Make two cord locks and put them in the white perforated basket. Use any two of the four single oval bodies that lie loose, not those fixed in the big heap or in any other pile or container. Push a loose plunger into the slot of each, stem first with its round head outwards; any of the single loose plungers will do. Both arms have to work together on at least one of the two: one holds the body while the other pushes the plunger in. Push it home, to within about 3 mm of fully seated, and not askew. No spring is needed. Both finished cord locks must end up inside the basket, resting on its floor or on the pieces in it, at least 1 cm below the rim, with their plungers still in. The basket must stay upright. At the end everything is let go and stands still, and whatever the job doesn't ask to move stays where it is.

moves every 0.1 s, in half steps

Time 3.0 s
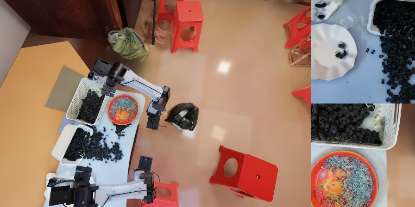C573 R440708338459591508518499598095 L415703219451587510520500598095

R496506490504488498460 L492528504502510504460
R491514480506478496460 L482558508504518506460
R489518472508470494460 L478572511506524510460
R487520468510464494477 L468566513508530518467
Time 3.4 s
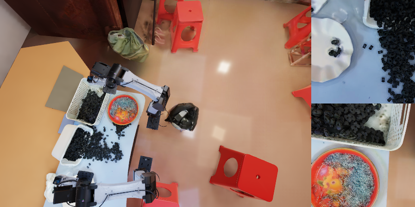C573 R439709336460592507511497599046 L415713219455588514525498597045

R485520468512462494487 L462556517509534524477
R485520470512462494500 L460550519509534526493
R485520470512460494500 L461552521509536526500
R485522470512460494500 L460554519509536528500
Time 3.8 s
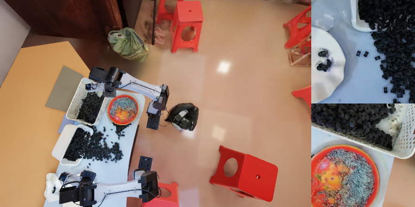C573 R437712331462593504490492599033 L411728220454585525540495592022

R485522470512462494500 L464554519509534528500
R485524470512460494500 L464554519509536528500
R485522470512460494500 L462556519509536528500
R485522472510462494500 L462556517511536524500
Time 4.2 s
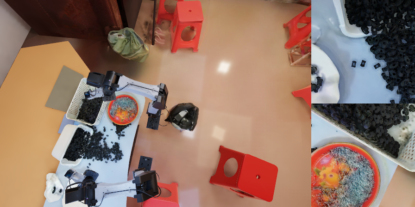C573 R435716326465594502471488595033 L409741222453581535553494585022

R485522470510460496500 L464564517511536522500
R487524468510460494500 L466566517511536524500
R487524468512460494500 L470564519511536524500
R487524468512460494500 L474566517511536524500
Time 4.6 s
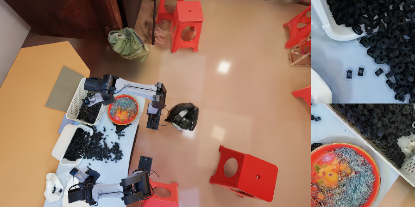C573 R433718322467594500456485588033 L406753223455577544564493577022

R487526468512460494500 L474566517511536524500
R489526470510462496500 L476564515511536524500
R487530464512456494500 L482562514509526520500
R485532460514450494500 L484558512506518518500
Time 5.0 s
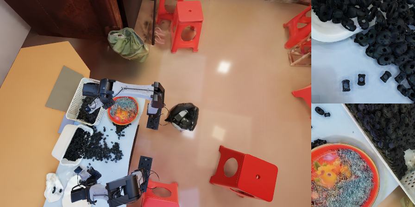C573 R431723317470595498437482576033 L404768224458573554575495566022

R481536454514446494500 L490532510506512516500
R483538454514444492500 L490510508506508512500
R483538456514442492500 L490492506506506510500
R483538456516442494500 L496492506506504506500
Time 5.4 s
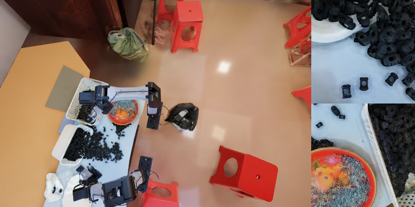C573 R428728309474597497419480554033 L402771225456571555577498564022

R485540454516442494500 L500494506506504504500
R487540454516442494500 L502496506506504502500
R485540454514442492500 L502498506506502502500
R485542456514442492500 L502500504
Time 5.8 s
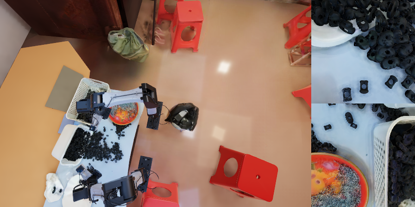C573 R425734302478598497406480528033 L402770225455569557578499563022

R487544456516440492500 L504502504
R487542454516440492500 L504504502
R487542454514440492500 L504504502
R487542454514442492500
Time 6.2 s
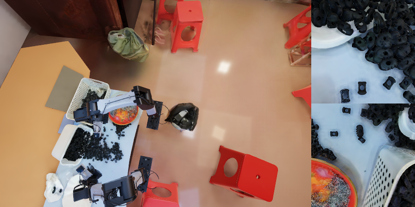C573 R423741295483599498401483499033 L402770226455569557578498563022

R485542456514442494500
R485538454514440494500
R483538454514440494500
R481538454512440494500
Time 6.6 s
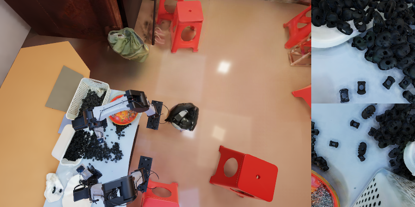C573 R420749288487599500405488471033 L402770226455569557578498563022

R483540454512440494500
R485542456512440494500
R485546456512440492500
R485548458514440492500
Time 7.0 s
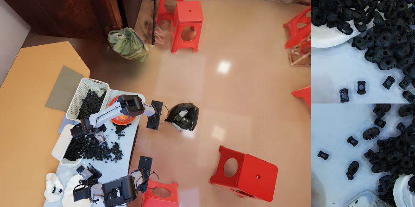C573 R417757281490600502417493445033 L402770226455569557578498563022

R487548464512442492500
R491544470512448492500
R493536476510454492500
R496530482506468494500
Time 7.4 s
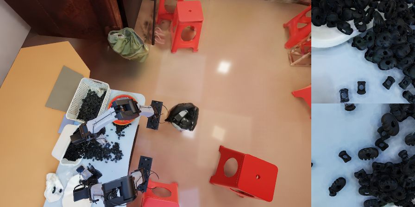C573 R415764277493600504430498428033 L402770226455569557578498563022

R498524488504478496500
R502522492504488496500
R506524492504492496500
R512528494504492494500
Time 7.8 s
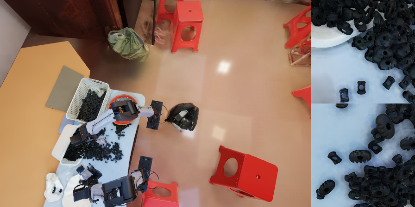C573 R413766275491599504436497424033 L402770226455569557578498563022

R514530496504494492500
R516532498506494492500
R516528500506494490500
R520522499506494490500
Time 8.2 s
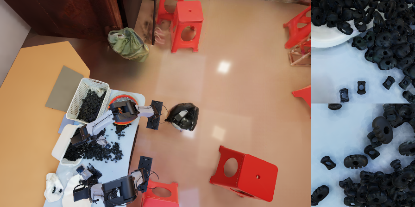C573 R412769275490599504436497423033 L402770226455569557578498563022

R520518501504496490500
R520514501504496492500
R520514501504496492500
R520512503506496490500
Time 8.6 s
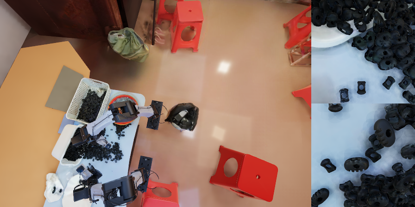C573 R412770274491599504437497423033 L402770226455569557578498563022

R518510502504496492500
R514508504504498492500
R510502504
R508502504
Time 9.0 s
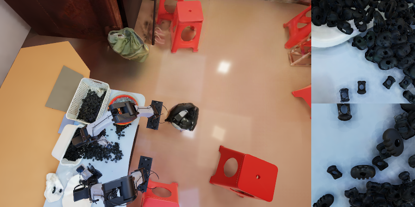C573 R414771275494600505438500422033 L402770226455569557578498563022

hold
hold
hold
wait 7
R504508492 L492508506
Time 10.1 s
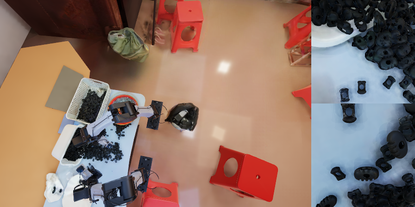C573 R415771275495600506438501422033 L402770225455569557578498563022

R510518486500498502500 L484518516
R514526482 L481526521
R516532486500498500500 L481528523
R510526490 L482522518
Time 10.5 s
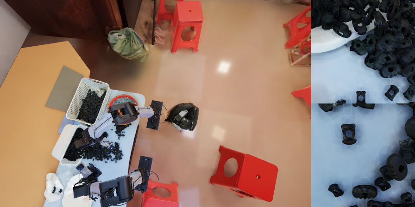C573 R417774272495600506440502420033 L400774228456569557578497563022

R502524494 L484518508
R500522496 L490518504
R500522498 L496520502
R500520500 L500520502
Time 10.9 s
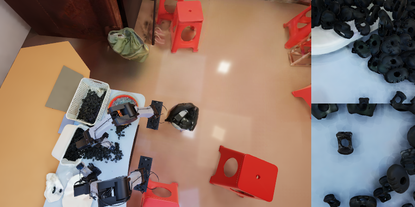C573 R417776272495600506441502420033 L399776229455569557577498563022

R500520500 L500520502
R500522500 L502524502
R500518500 L504524502
R502514500 L506522502500502494500
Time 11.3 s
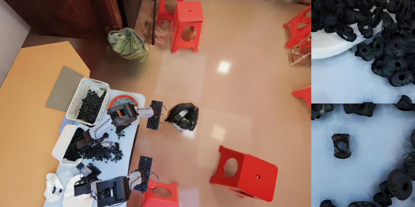C573 R417778272494600506441501420033 L398776229453567557578501563022

R502512502 L510522502500500492500
R502508502 L512522502500500490500
R502508502 L512522502500500490500
R502508502 L512522502500500490500
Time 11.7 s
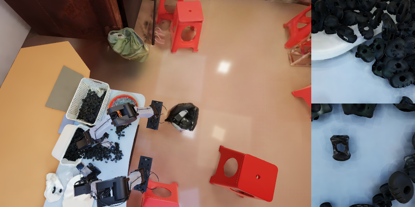C573 R417778272494600506440501420033 L397776229453567558578501563022

R502506502 L512522502500500490500
R502504502 L512520500498500490500
R502504502 L512520498498498490500
R502504502 L514520498498498490500
R502504502 L514520498498498490500
R502504502 L514518500498498490500
R502504502 L514518500498500490500
R502504502 L514518500498500490500
R502504502 L514518500498498490500
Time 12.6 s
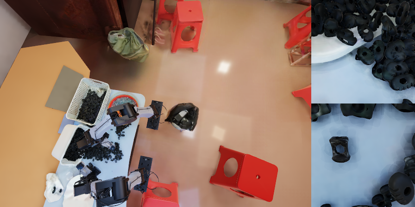C573 R417778272494600506440501420033 L397776229452566558578501562022

R502504502 L514518500498498490500
R502504502 L514518500498498490500
R502504502 L512506498498498490500
R502504502 L510496498498498490500
R502504502 L510488498498498490500
R502504502 L510494498498498490500
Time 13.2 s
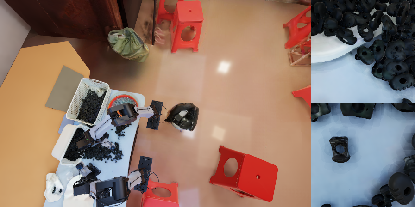C573 R417778272494600506439501420033 L397776229454567558578500562022

R500504502 L510498498498498494500
R502502502 L508500500
R502500502 L508504498
R502500502500500500468 L508504500500498496478
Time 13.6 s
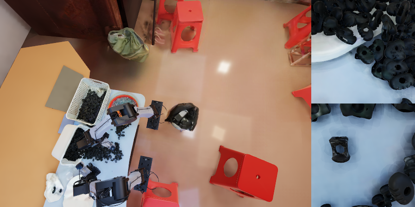C573 R417778272494600506439501420027 L397776229454567558578500562015

R502500502500500500468 L508504500500498496478
R506500504500500498479 L510504500500500494492
R506500504500500498479 L510504500500500494492
R504500504500500498479 L510504500500500494492
R504490504 L510494500500498494492
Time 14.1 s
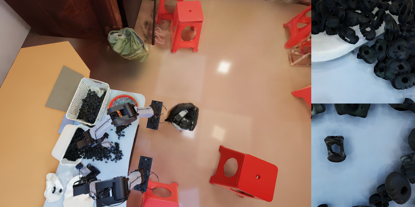C573 R417778271493600505439500421022 L397776229454568557578500563009

R504480504 L510484500
R504480504 L510484500
R504480504 L508486500
R504480504 L504486500
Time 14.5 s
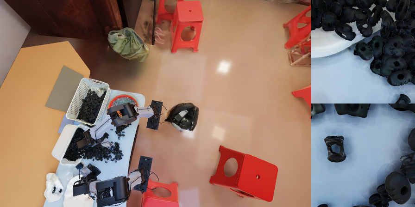C573 R417778271493600505439500421022 L398776229455569557578498563009

R504480504 L502486500
R500480502 L500486500
R494482498 L500484500
R486482492496500508490 L498486500
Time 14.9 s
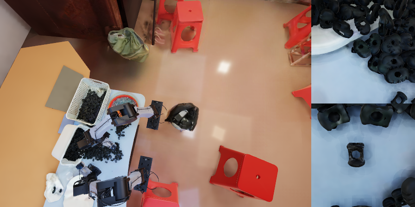C573 R419778273497600507439504421022 L399776229457570557577497563009

R486484490496500508490 L494486500
R486486492496500508490 L490486500500502506492
R488494494 L488486500500502508492
R494500496 L488486500500502508492
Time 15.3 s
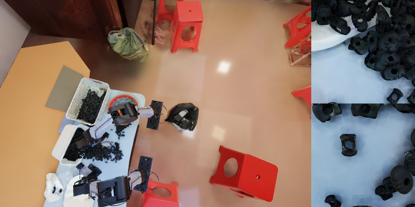C573 R418776272495600506439502421022 L400776229458571557577495563009

R494502498 L488486500500502508492
R496502500 L488488500500502508492
L488488500500502508492
L488488500500502508492
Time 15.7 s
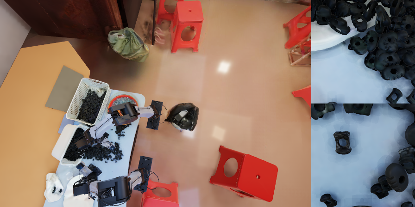C573 R417776272493600505439500421022 L400776229458571556577495563009

L488488500500502508492
L490490500500500506492
R504502502 L492494502
R504502502 L496496502
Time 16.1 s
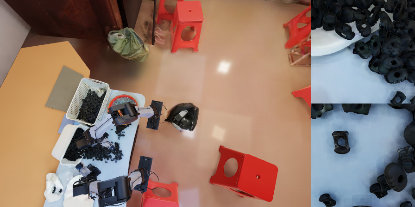C573 R417776272493600505439500421022 L399775228456570556577498563009

R504502502
R502502502
R502502502
R504502502
R504478502 L502476504
R504452504 L504450506
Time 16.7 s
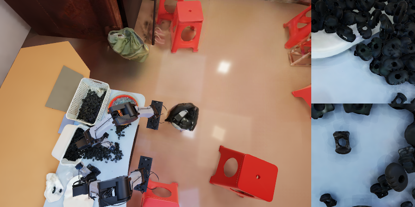C573 R417776272493600505439500421022 L398774229455570556577499563009

R504430506488510502490 L508426508508492488492
R500416506474518507490 L516420510515482472492
R502414506464526509490 L528428515523474455492
R508422510458530505490 L541438519527470445492
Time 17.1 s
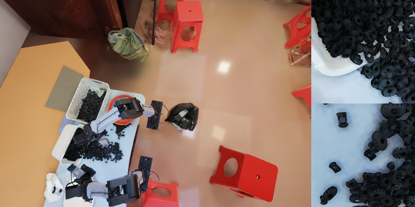C573 R417761274487599495434488426022 L396757230453568557573493568009

R512434506456528503490 L549442523528468441492
R512436502452528503490 L549440523528466439492
R508432500450526507490 L549438525526466439492
R504428498448526509490 L549436527526464439492
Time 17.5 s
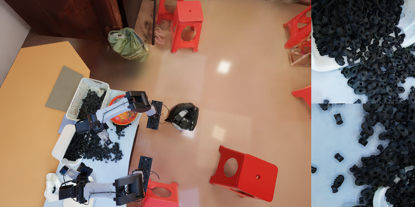C573 R420750278481596478424472441022 L399744233459570559558470576009

R502424496448526511490 L553438527526464439492
R500422496446524511490 L553438527526464439492
R502420498446522513490 L553438527526464441492
R500416500444520513490 L551438529526464441492
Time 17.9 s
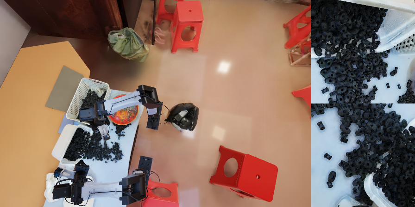C573 R421738281470587461420454461022 L403731238465571561537450578009

R500410500444518515490 L551438531526464441492
R498406500444516517490 L551436533524464441492
R500402500442514519490 L551436533524464441492
R500398500443512521490 L551438533524464441492
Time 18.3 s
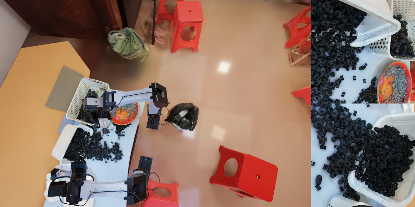C573 R423725285456572446422440483022 L408718243470570565513435575009

R500388498443506523490 L551438535524464441492
R498380496443502525490 L551440535524464441492
R498374488443492525490 L551440537522464441492
R499370480445486527490 L549442537522464441492
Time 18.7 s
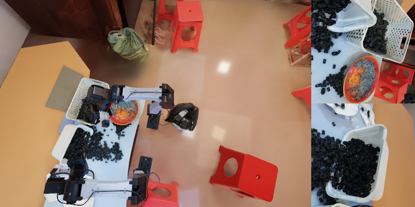C573 R423711287446554435428430501022 L412708249474568569490427568009

R495380456449472525490 L549444541523464443492
R492384438453464527490 L547446541522462441492
R491410448467468523490 L545450545522462441492
R489440466478478517490 L543448545523462443492
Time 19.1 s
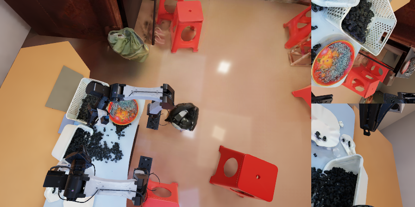C573 R423697282449533420435424510022 L419695258478564574462425554009

R491462478486486510490 L531472529515470456492
R492472484490490508490 L525478527513472458492
R492476486494492506490 L521486529511474460492
R492480488494492506490 L519484534511474462492
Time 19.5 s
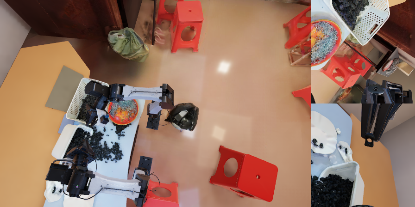C573 R423695280451529418437423511022 L424689264481561577443429542009

R492484492496494504490 L511492522505480472492
R494490496 L502496516503480478492
R496494498 L496502516504480484492
R498496498 L494506518502482484492
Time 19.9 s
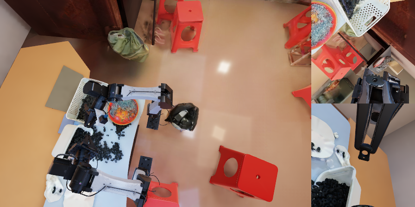C573 R422693279453527416438423511022 L427687269483559579434434535009

L492512514500482486492
L488518512500484486492
L486522510498484486492
L488520510498484488492
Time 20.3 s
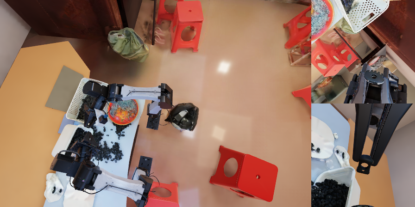C573 R422693279453526416438422510022 L428686272482558580429437530009

L488518510498486488492
L488518504496488492492
L484518498496490494492
L484520496494490496492
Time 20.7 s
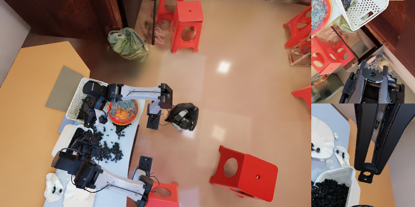C573 R422693279453526416438422510022 L428686273482557580426438527009

L486522494494492496492
L486522494494492496492
L486522494492494498492
L488518496494494498492
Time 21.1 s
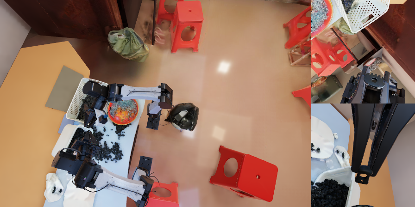C573 R422693279453526416438422510022 L428687273481558579425439527009

L490512496496496498492
L494510498
L496504500
L498504500
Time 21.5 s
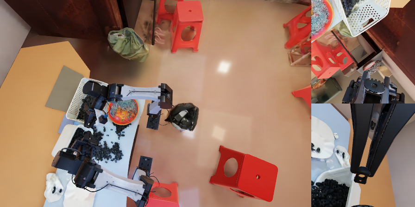C573 R422693279453527416438423511022 L427688272480559578425440526009

L498504502
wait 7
R500500500502498506490 L500502504
R500500500506496510490 L498504508502502500492
R500500500508496516490 L496506510504502500492
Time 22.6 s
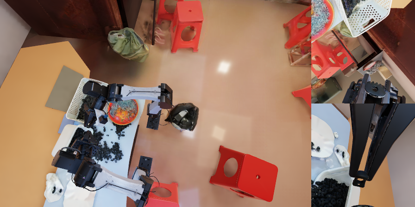C573 R422693279453527416438422510022 L426689273480560578424440527009

R500498500510494518490 L496504512506502502492
R500498500508496514490 L498500510506502502492
R500498500504496510490 L502492508506502502492
R500500500502498506490 L506486506506502504492
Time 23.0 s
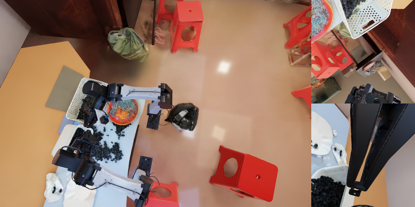C573 R422693279453527416443418506022 L425691274480559578424441526009

L508488504
L508488504
L510486502
L510486502
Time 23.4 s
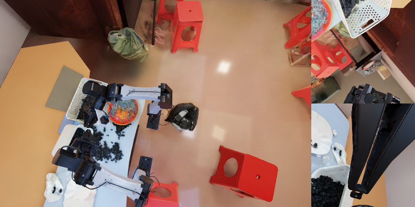C573 R422693279453527416444418505022 L425691274480559579424440526009

L510488500
L506490500
L502496500
hold
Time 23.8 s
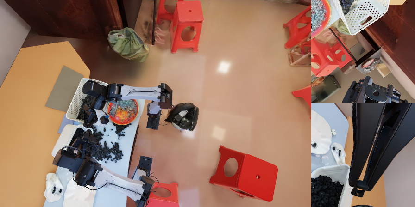C573 R421693279452527416444417505022 L426690274480557580425439525009

hold
R502504500
R502504500
R502504500 L496502502
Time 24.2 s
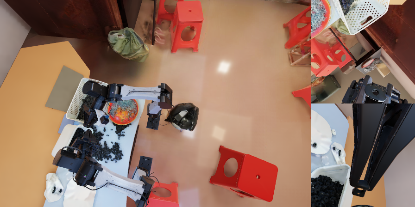C573 R421693279452527416444417505022 L426690274480557580425439525009

L496502504
L494504506
L492506508
L490508508
